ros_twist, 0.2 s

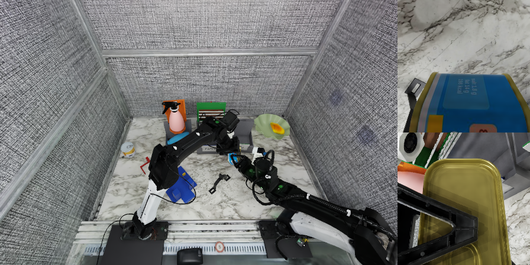R 265 -110 179, 81 51 -30, 0 -50 -87, 54. L 295 -107 183, -1 -50 -87, -16 -86 49, 48. Camera -156 56 856, 66 1 -75, -1 -100 -2

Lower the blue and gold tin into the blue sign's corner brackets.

right_twist: {linear: {x: 0.000, y: 0.002, z: 0.002}, angular: {x: 0.01, y: -0.01, z: 0.01}}
right_gripper: {position: 0.078}
left_twist: {linear: {x: 0.002, y: 0.001, z: 0.003}, angular: {x: -0.01, y: 0.01, z: 0.00}}
left_gripper: {position: 0.004}
